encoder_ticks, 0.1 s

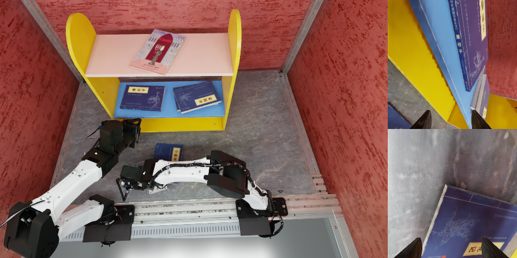R joints 79 121 93 -54 17 -26, 134 111 56, 31 7 -95, 92 23 32, 60. L joints -23 61 32 0 -3 -86, 324 177 174, 83 -29 -48, 41 -25 87, 41. Camera -125 -50 919, 49 0 -87, -4 -100 -2
2946,3420,3104,1437,2241,1747,60,1786,2741,2412,2053,2010,1069,41

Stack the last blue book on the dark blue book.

2948,3420,3104,1434,2245,1748,61,1865,2735,2336,2129,2264,1204,46
